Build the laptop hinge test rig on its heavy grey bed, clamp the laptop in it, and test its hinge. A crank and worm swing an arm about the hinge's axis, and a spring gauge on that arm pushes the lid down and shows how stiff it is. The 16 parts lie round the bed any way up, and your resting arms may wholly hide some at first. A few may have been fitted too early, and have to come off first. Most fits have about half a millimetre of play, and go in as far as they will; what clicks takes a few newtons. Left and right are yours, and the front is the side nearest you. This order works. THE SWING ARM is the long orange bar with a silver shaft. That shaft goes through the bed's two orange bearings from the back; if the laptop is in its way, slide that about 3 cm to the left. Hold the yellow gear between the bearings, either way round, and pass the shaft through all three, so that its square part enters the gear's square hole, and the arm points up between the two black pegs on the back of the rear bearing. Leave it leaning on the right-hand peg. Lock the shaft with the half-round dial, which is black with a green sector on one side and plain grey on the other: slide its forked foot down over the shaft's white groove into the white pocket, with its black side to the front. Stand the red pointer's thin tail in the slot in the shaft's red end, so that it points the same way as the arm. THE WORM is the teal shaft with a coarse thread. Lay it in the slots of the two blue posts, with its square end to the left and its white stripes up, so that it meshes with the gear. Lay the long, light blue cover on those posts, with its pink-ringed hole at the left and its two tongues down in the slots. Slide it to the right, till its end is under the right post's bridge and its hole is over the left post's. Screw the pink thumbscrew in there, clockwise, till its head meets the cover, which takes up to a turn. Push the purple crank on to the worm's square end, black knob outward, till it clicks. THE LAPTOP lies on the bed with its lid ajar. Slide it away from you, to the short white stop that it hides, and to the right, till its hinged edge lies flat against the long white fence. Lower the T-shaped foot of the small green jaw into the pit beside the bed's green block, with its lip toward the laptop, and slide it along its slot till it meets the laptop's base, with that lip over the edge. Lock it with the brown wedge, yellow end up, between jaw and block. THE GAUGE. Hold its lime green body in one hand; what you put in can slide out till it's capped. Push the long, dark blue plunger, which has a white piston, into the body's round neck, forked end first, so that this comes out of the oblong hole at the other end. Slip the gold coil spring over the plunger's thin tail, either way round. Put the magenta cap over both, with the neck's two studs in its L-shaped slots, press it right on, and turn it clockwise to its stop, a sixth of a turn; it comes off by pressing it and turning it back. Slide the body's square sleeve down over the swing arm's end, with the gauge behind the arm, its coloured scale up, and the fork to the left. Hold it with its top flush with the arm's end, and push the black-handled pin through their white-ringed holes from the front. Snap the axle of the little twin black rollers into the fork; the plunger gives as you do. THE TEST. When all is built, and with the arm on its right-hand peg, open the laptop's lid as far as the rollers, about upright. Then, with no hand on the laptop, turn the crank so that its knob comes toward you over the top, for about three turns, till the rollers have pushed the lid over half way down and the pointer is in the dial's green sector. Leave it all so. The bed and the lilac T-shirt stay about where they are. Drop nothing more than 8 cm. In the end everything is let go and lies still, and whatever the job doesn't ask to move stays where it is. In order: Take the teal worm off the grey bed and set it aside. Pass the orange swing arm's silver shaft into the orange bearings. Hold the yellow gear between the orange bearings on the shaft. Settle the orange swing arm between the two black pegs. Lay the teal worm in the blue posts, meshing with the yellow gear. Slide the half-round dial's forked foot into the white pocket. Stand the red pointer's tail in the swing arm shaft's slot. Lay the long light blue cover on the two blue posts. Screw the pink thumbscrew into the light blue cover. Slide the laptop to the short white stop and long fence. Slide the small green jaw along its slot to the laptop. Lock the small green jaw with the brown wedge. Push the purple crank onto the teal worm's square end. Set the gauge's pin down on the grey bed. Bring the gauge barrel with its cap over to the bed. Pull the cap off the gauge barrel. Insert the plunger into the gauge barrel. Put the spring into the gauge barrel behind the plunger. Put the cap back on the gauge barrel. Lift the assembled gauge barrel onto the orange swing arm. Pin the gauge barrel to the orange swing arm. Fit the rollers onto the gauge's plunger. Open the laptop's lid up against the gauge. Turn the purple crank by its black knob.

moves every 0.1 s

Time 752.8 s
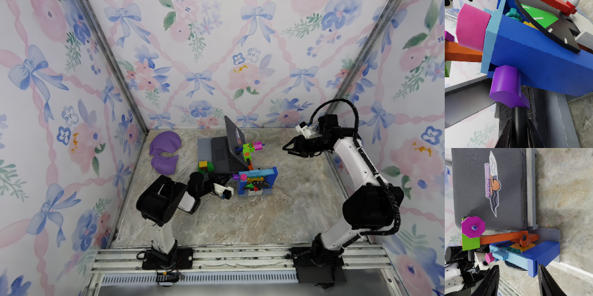C553 R573664377434568532573568506043 L511697363582518554506592461016

L504451517514505493490
L506446512514506493490
L508443504513506493490
L511443497512508494490
